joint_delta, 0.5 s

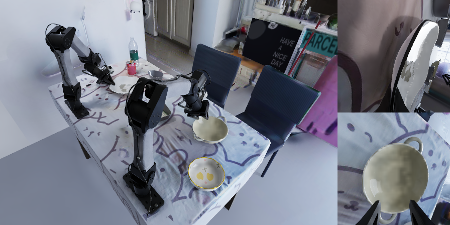R joints 15 96 75 -44 16 -17, 392 -271 125, 44 -16 -89, 39 -86 34, 44. L joints 38 96 41 -33 51 -2, 265 375 32, 48 -61 -64, 40 -49 77, 5. Camera -189 -709 791, 48 57 -67, 76 -65 0

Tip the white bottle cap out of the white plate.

R500500500500500500499 L499505489501515521495
